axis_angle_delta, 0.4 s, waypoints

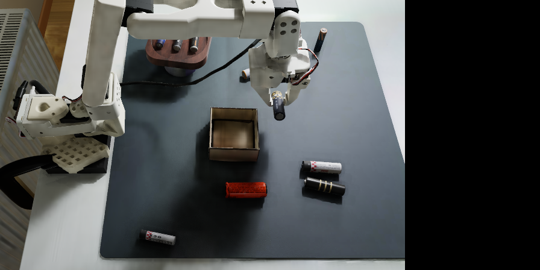R 257 21 66, 14 3 -99, -99 0 -14, 13. Camera 150 -281 476, 0 52 -85, 100 -1 0

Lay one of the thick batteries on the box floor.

position: -3.7 -1.3 0.7; rotation: -0.09 0.11 0.99 46.3; gripper: 0.0
